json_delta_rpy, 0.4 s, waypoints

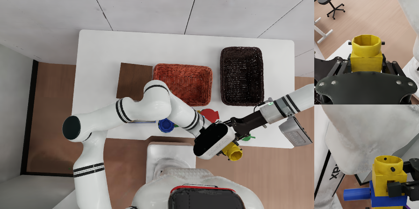R 233 -125 326, -48 65 -59, 49 76 43, 58. L 195 -115 375, -39 -73 -57, -71 63 -32, 44. Camera 275 115 955, 8 1 -100, 5 -100 -1

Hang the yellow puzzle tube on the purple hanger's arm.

{"right": {"position": {"x": 4.8, "y": -7.0, "z": 8.8}, "rotation": {"roll": -0.1, "pitch": -0.2, "yaw": 0.1}, "grip": 1.00}, "left": {"position": {"x": -0.2, "y": -0.3, "z": 1.4}, "rotation": {"roll": 0.3, "pitch": 0.1, "yaw": 0.5}, "grip": 0.00}}
